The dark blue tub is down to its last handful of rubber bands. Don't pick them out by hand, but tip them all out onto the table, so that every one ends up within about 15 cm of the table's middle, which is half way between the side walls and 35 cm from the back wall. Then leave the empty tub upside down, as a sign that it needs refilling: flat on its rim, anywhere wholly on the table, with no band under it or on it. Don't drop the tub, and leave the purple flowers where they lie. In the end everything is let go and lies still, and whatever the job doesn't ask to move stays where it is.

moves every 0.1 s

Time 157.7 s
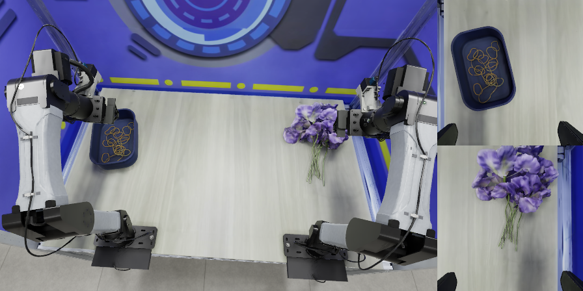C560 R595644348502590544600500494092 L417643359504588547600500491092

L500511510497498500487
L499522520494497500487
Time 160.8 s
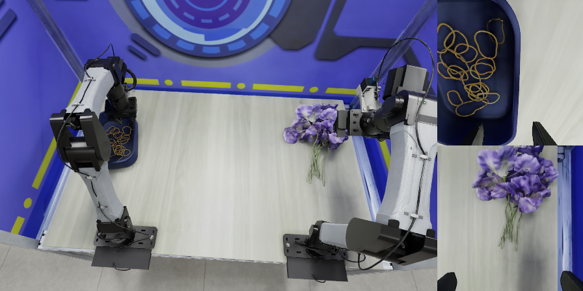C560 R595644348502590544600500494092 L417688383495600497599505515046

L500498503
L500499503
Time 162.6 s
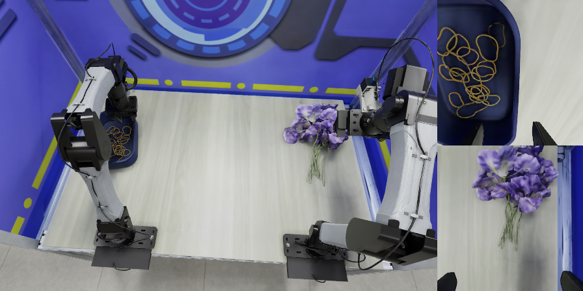C560 R595644348502590544600500494092 L417689384494600498599506515046

L502537493499501500500
L502539489
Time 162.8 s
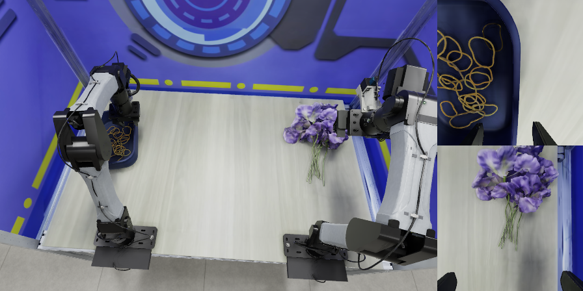C560 R595644348502590544600500494092 L417696384494600498599506515046

L501539492
L501531492
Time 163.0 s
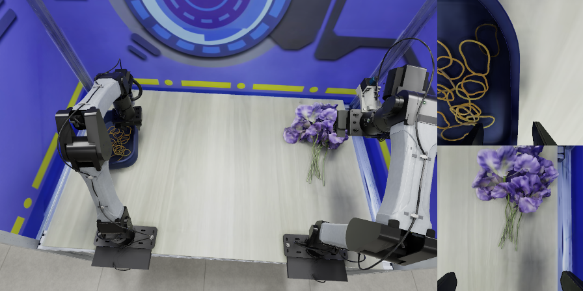C560 R595644348502590544600500494092 L418702383494600498599506515046

L500527491
L500527493
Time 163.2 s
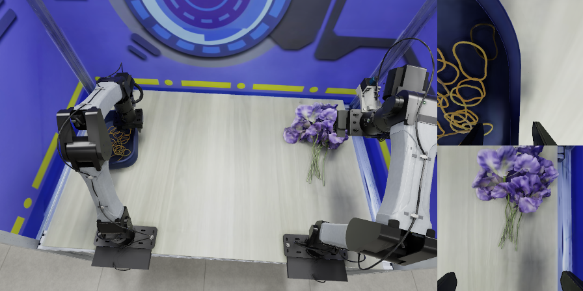C560 R595644348502590544600500494092 L418705383494600499599506515046

L500521492498501499460
L500514492497501499460
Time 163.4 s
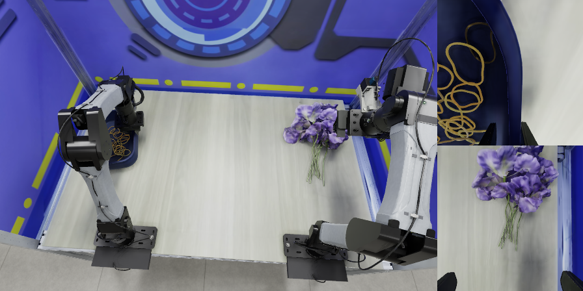C560 R595644348502590544600500494092 L418708383494600499599506515014

L501509493498501499477
L500508494498501500495
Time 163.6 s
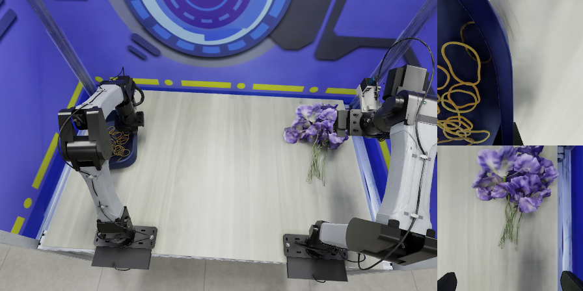C560 R595644348502590544600500494092 L418708383494600499599506515005

L500508494498501500495
L500508494498501500495
L500500494
L500493494
L500480495
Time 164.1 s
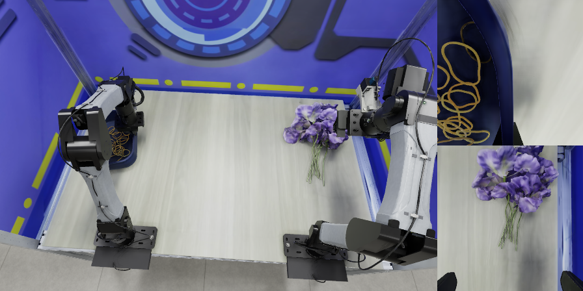C560 R595644348502590544600500494092 L418708382494600497599506515005

L500468497
L499471504
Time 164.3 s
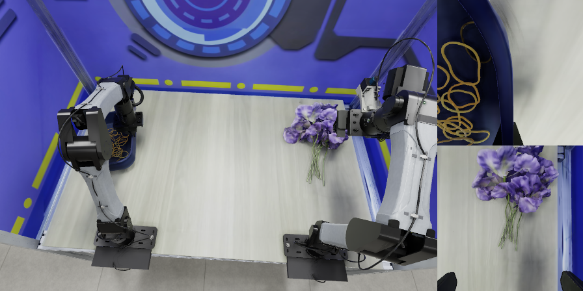C560 R595644348502590544600500494092 L418705380494600493599507514005

L499478509506501500495
L499485506505501500495
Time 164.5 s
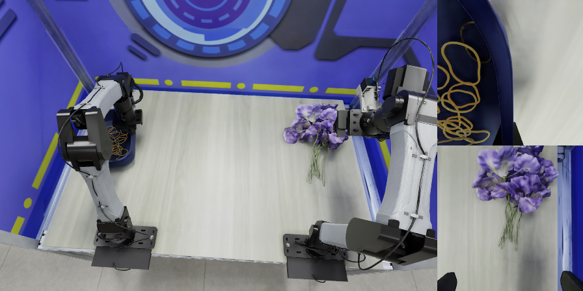C560 R595644348502590544600500494092 L418703381494600494599507515005

L499486504504500500495
L499486504504500500495
L500486504504501500495
L499486504504501500495
L499486504504501500495
L499486504504501500495
L499486504504500500495
L499486504504500500495
L500486504504501500495
L499486505504501500495
L499486505504501500495
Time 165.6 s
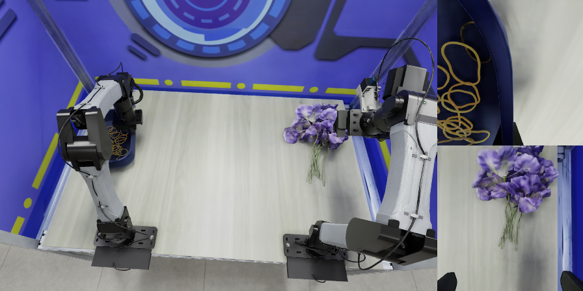C560 R595644348502590544600500494092 L418703381494600494599507514005

L499487505504501500495
L499487504504500500495
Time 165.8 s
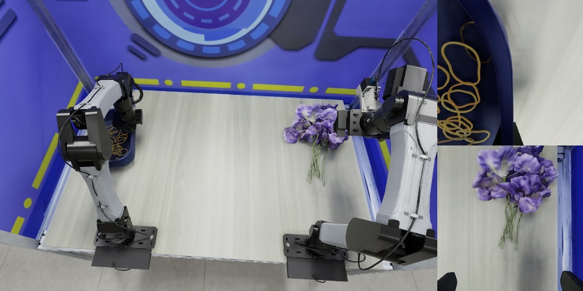C560 R595644348502590544600500494092 L418703381494600494599507514005

L499487504504501500495
L499487504504501500495
L500487504504501500495
L499487504504500500495
L499487504504500500495
L499487504504501500495
L499487504504501500495
L499487504504501500495
L500487504504500500495
R486502496502498502500 L511479503507498494495
R471504491503497504500 L523471503509496488495
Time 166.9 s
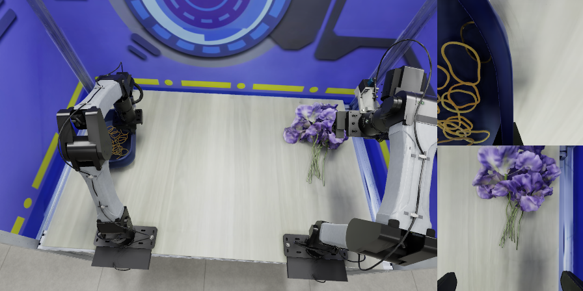C560 R593646347501590543600501496092 L419703381496600494599505515005

R471501491504497504500 L524469502509495488495
R471496490507498504500 L531464501511494486495
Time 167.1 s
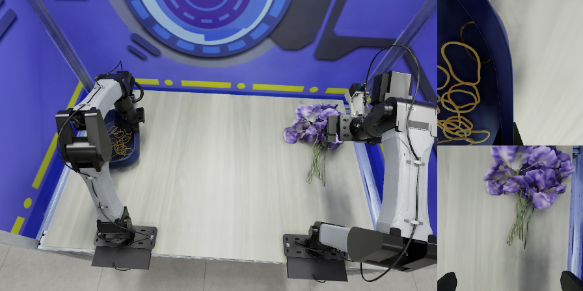C560 R588647346498590544600503498092 L423701381502600497598498517005

R470497490507499505500 L537463499511493485495
R469500489506499505500 L539465497510493484495
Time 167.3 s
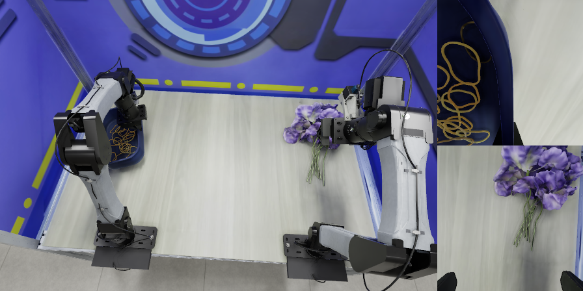C560 R582648344495589546600505501092 L428697381508600501598492520005

R470499490506499505500 L542468494509493483495
R471500491506499506500 L544471492508493483495
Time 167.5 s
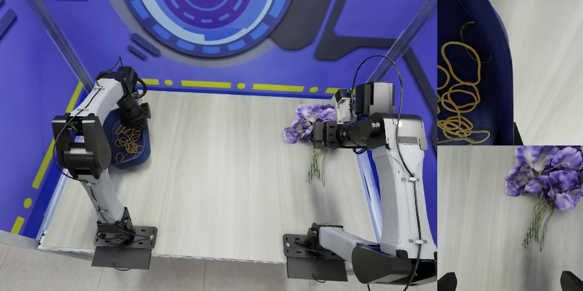C560 R577649343491587548600508504092 L434694380515599503596485522005

R471500491506499506500 L546471492509492482495
R481499493505501504500 L535474494508494486495
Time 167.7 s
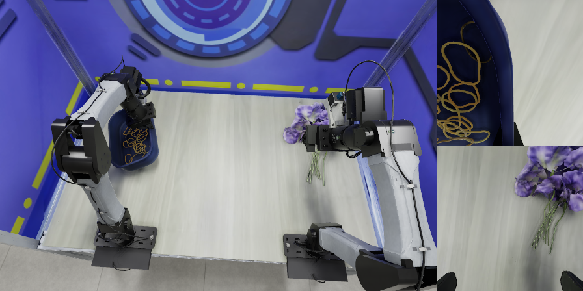C560 R572650342488586549599511506092 L441691379521597507594478524005

R481499493505501504500 L535474493507494486495
R479500493506501504500 L538475493507493486495
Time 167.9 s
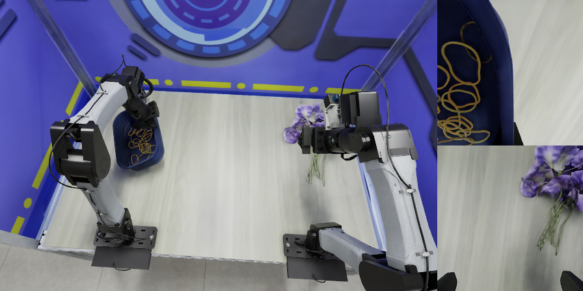C560 R568650341486585551599512508092 L445690379526596510592472526005

R474501491506499505500 L545474491507493484495
R483499492505501504500 L535476491506494486495
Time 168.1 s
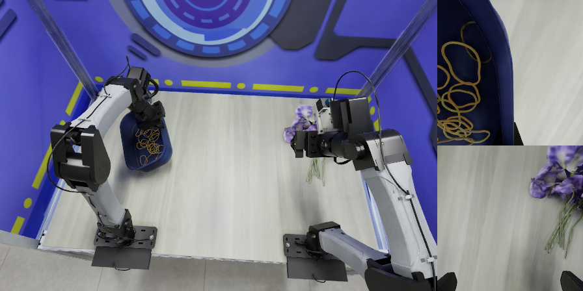C560 R564651340483583552598514510092 L452688378531594513590466528005

R483500493505501505500 L534475490506494486495
R479501494506500505500 L537476490506494485495
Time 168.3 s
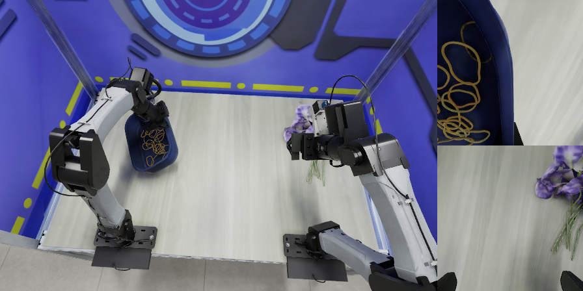C560 R560652339480582554598516512092 L457686377535592516588462529005

R474502492506499506500 L544474488507494483495
R483500494504501505500 L534477489505495486495
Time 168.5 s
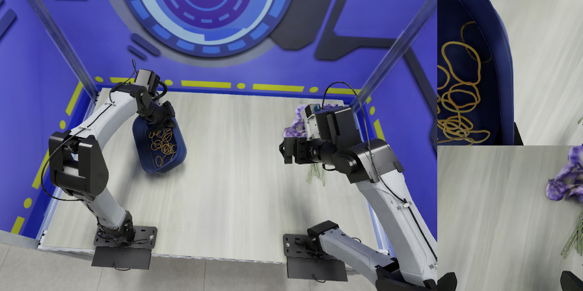C560 R556653338477580555597518515092 L464684376540589520584455529005

R484501494505502505500 L533477488504494485495
R480502494506500506500 L536478489505494484495
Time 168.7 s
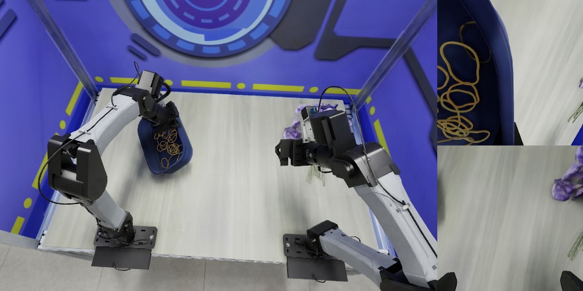C560 R552654337474579556597520517092 L468683375544587523581450531005

R476504492507499507500 L543476487505494483495
R485501495505501505500 L533478486503495485495
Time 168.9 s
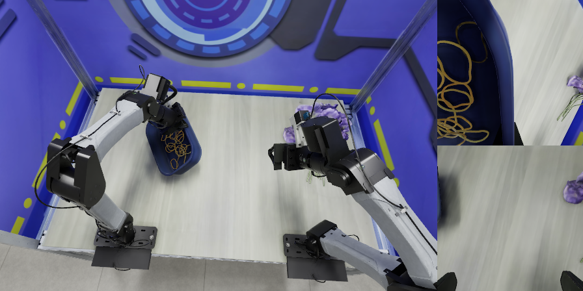C560 R548656336470576557595522520092 L475682374549583526577445531005

R484502495505500506500 L532478486503494484495
R479503495507499508500 L535478487505493483495
